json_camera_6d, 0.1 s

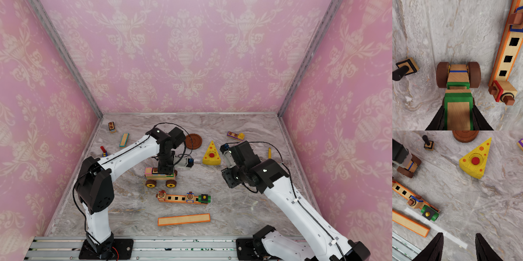R 128 170 732, -24 23 95, 87 -38 31, 42. L -123 182 847, 0 62 78, 0 78 -62, 31. Camera 872, -1 -64 -77
{"right": {"position": [0.128, 0.170, 0.732], "rotation": [-0.432, -0.895, 0.106, 0.870, -0.384, 0.308], "gripper": 0.042}, "left": {"position": [-0.123, 0.182, 0.847], "rotation": [1.000, 0.000, -0.006, -0.003, 0.784, -0.621], "gripper": 0.031}}

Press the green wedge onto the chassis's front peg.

{"right": {"position": [0.128, 0.170, 0.732], "rotation": [-0.432, -0.896, 0.105, 0.870, -0.384, 0.309], "gripper": 0.043}, "left": {"position": [-0.123, 0.183, 0.849], "rotation": [1.000, -0.001, -0.006, -0.003, 0.785, -0.619], "gripper": 0.020}}
